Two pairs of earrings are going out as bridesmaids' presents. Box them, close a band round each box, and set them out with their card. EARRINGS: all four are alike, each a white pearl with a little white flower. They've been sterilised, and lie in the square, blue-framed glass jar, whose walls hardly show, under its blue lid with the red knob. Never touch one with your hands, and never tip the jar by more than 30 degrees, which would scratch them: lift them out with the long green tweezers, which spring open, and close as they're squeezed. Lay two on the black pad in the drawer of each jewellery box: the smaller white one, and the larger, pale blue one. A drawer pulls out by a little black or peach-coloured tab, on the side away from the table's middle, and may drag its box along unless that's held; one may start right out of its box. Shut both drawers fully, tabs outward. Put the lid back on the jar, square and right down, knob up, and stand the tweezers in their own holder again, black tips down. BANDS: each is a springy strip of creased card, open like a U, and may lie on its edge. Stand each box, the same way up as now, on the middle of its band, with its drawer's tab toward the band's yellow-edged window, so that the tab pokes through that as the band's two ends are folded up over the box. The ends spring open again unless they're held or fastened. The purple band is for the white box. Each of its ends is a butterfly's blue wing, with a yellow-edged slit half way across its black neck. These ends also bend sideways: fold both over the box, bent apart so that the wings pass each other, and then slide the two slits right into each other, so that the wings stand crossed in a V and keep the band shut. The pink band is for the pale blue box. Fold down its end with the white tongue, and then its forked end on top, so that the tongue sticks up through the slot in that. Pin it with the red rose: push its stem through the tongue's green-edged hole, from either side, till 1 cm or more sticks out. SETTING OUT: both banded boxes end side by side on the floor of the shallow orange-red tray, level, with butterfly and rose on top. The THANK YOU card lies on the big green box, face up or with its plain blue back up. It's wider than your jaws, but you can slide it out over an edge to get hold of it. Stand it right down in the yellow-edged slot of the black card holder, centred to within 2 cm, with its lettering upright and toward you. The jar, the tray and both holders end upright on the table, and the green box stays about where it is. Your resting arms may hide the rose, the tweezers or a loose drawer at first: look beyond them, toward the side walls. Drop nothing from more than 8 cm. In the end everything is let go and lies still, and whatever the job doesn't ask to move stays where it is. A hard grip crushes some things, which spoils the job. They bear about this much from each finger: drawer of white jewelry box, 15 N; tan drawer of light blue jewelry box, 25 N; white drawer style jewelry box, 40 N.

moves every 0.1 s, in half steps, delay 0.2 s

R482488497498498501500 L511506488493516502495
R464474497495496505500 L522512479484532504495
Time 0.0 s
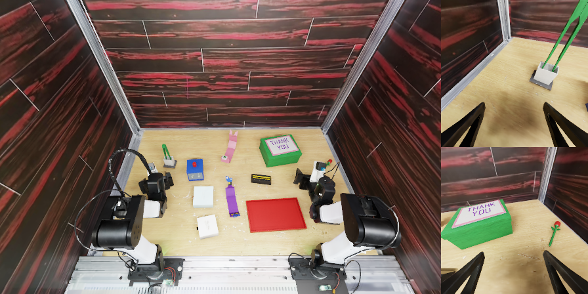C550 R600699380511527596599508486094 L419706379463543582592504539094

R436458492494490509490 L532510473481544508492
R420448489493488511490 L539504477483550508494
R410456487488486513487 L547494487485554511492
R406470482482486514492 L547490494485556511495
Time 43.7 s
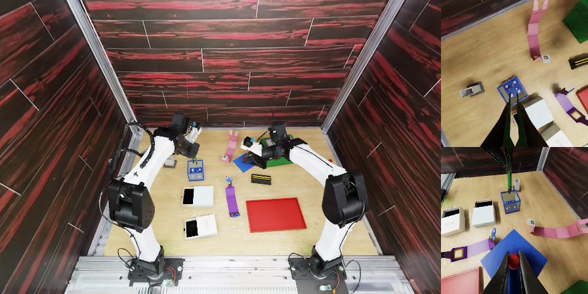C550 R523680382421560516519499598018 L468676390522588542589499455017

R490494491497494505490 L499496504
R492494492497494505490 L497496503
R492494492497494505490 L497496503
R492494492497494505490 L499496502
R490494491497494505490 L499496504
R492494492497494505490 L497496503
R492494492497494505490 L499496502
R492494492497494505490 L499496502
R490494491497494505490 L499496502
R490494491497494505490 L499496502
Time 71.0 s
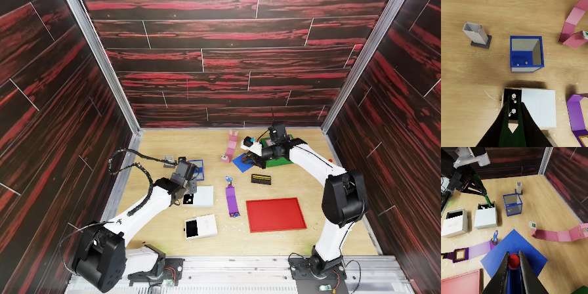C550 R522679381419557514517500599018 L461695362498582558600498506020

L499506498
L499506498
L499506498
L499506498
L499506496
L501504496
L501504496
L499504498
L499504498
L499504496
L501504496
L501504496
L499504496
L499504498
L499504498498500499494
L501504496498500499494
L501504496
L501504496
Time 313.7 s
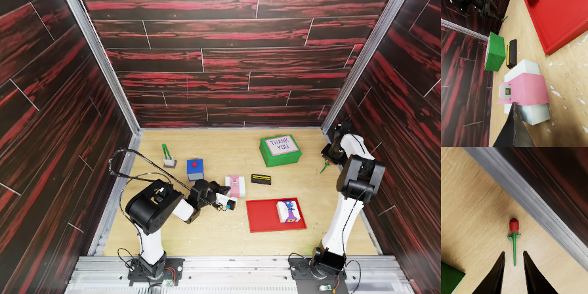C550 R637711399519596519569501427031 L508709363575537555493587451000

R486550496500498500500 L508460510
R491536502 L521456508503500495500
R497526505 L534456505506502493500
R498540499500500500500 L540470504504502493500
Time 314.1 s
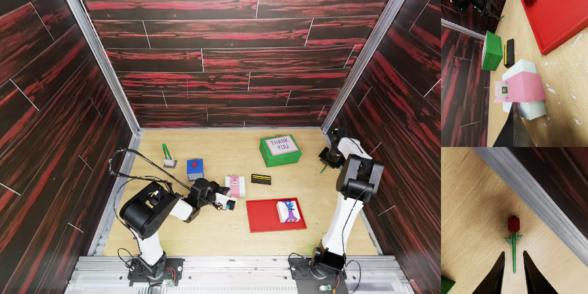C550 R635717398518597518570501428031 L508708362574542553490585448000

R498560493495500503500 L540482506503500495500
R499556489493500502500 L530482512504498493500
R501542490493502502500 L521482516504496493500
R500520492495502503500 L507474522508496492500
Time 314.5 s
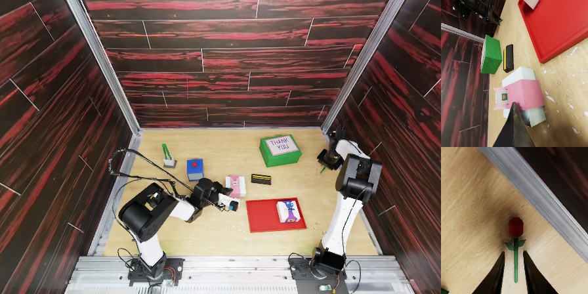C550 R635720398519596519570501428031 L512708361574542552488584448000

R500498492498500501500 L500464525513494489500
R500498492 L500464523513496489500
R500500492 L505466520513496489500
R500500492 L505466520513496491500
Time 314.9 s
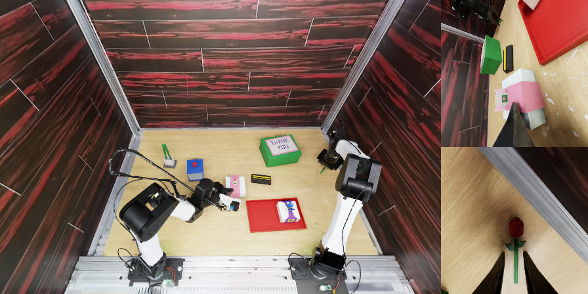C550 R635720398519596519570501428031 L512708361574542552489584448000

R500500492 L505466520511496490500
R500500492 L505468520511496490500
R500500492 L505468520511498490500
R500500492 L505468520511498490500
R500500492 L506468518511498490500
R500500492 L506468518511498490500
R500500492 L506468518511498490500
R500500492 L506468518511498490500
R498500493 L506468518511498490500
R497500495 L506468518511498490500
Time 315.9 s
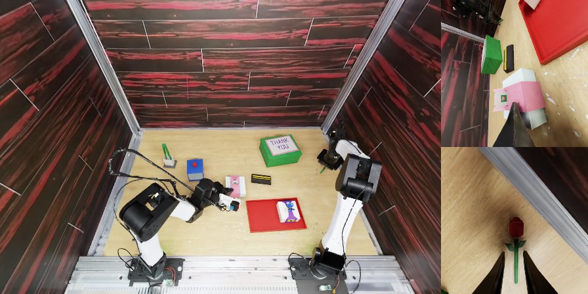C550 R635720398519596519570500428031 L512707361574541553489585448000

R497500495 L507474514508498492500
R499500496 L506480510506498493500
R499500496 L506484508505498495500
R497498497 L504486507
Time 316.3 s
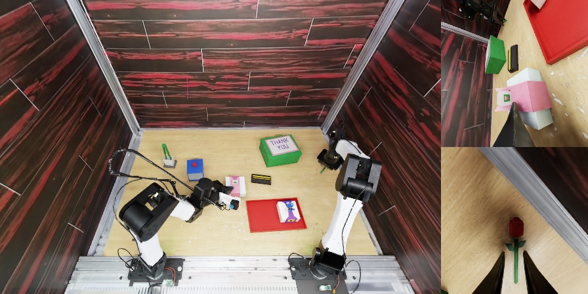C550 R635720398519596519570500428031 L512705362575538554492587451000

R497500497 L504488507
R497500497 L505490505
R499500496 L505490505
R499500496 L505490505
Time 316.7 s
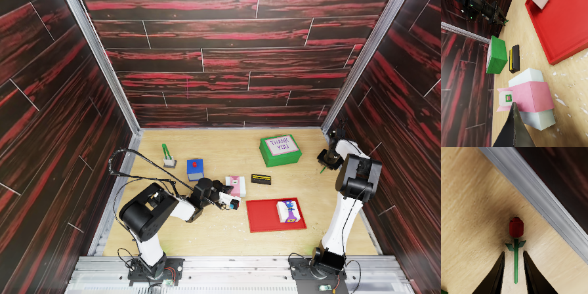C550 R635720398519596519570500428031 L512705363575537555492587451000

R499500496 L503492505
R497500497 L503492505
R497500497 L505492505
R497500497 L503492505
L503492505
L503492505
L503492505
L503492505
L503492505
L503494503
L503494503
L503496503
L503496503
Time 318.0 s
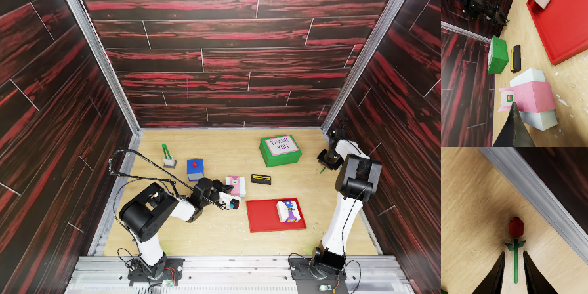C550 R635720398519596519570500428031 L512704363575537555493587452000

L503496503
L503496503
L503496503
L503496503
L503496503
L503496503
L503496503
L504498501
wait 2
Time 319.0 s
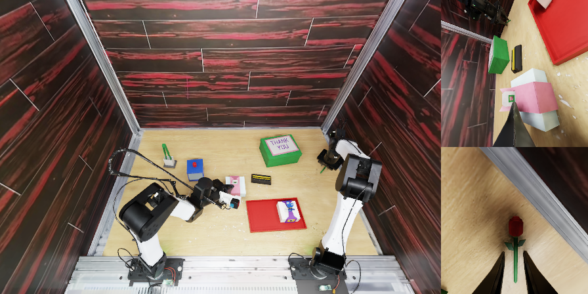C550 R635720398519596518570500428031 L512704363575536556494588452000

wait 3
R500500500500500500495 L503514495498504501507
R500500500500500500495 L506528491494508500500
R502500501502500501494 L506534491494506500500
R502500501502502501494 L507534489496506501500
R501498502502500501494 L497530489497502503500
